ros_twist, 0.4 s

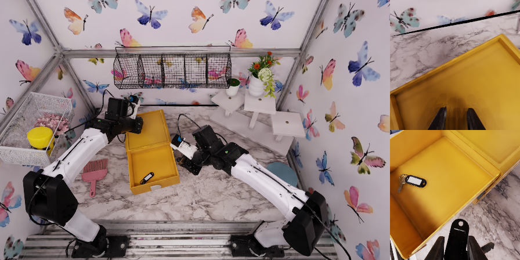R 253 -19 234, 29 63 -72, 90 -44 -3, 24. L 448 186 237, 70 -18 -70, -25 -97 0, 21. Camera -117 -62 893, 62 0 -78, 0 -100 0

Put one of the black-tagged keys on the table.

right_twist: {linear: {x: 0.019, y: -0.115, z: -0.056}, angular: {x: 0.02, y: 0.00, z: -0.35}}
right_gripper: {position: 0.023}
left_twist: {linear: {x: 0.000, y: 0.000, z: 0.000}, angular: {x: 0.01, y: 0.00, z: 0.00}}
left_gripper: {position: 0.020}
